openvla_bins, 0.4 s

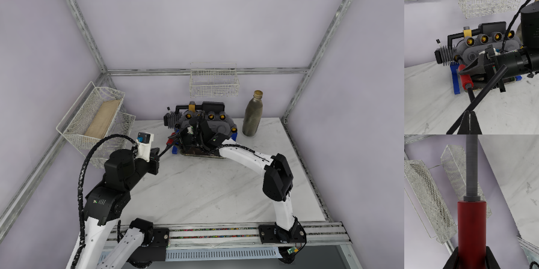R -146 25 773, -88 3 48, 25 88 41, 24. L -173 61 625, 30 -44 85, 95 25 -20, 0. Camera 881, 0 -64 -77

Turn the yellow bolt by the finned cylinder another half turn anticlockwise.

128 127 130 128 128 128 0 128 128 128 128 128 128 0
